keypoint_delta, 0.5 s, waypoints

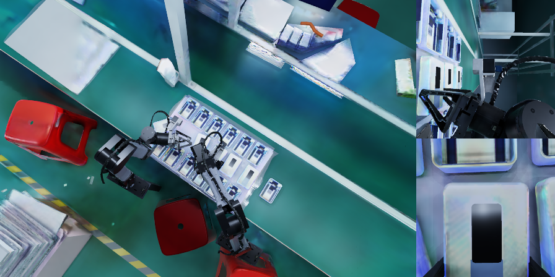R 35 1293 197, 25 91 32, 78 0 -62, 67. L -83 1192 261, 100 1 -8, 1 -100 1, 93. Camera 1317, 0 97 22, 100 0 0

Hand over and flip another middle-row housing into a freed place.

R501502499507501493499498498 L500500500500496500500505500
